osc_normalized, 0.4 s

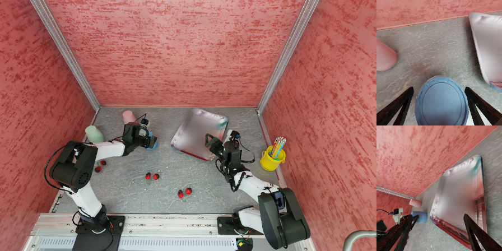R 356 -200 169, 91 30 -29, -1 -68 -73, 94. L 433 158 78, 70 -26 -66, -34 -94 1, 94. Camera -147 -69 895, 63 0 -77, 1 -100 1

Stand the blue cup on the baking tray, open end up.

[0.000, 0.000, 0.000, 0.000, 0.000, 0.000, -1.00, -0.001, 0.005, 0.004, -0.001, -0.003, 0.003, -1.00]
